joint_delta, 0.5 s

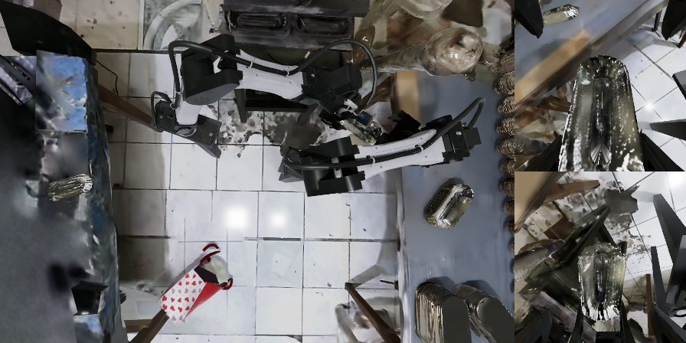R joints -58 67 58 -81 -22 45, 145 -341 157, 33 18 -93, -93 24 -29, 91. L joints -64 111 75 -8 19 39, 181 -257 109, 2 -76 -65, -93 23 -29, 67. Camera -122 -42 860, 7 0 -100, 34 -94 3

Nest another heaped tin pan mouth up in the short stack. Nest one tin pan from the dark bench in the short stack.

R500500500500500500501 L500511506499511500459
